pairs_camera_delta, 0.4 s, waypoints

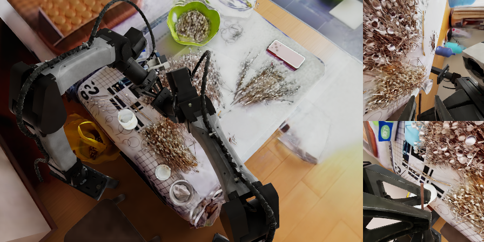R -82 -51 693, -58 -6 81, 63 60 50, 1. L -68 -83 703, 68 59 43, 53 1 -85, 26. Camera 786, 0 -34 -94

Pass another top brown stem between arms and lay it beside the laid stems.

R: position x=+1 y=+1 z=-1 grip=-1 | L: rotation rx=+0.0 ry=-0.1 rz=+0.0 grip=-11
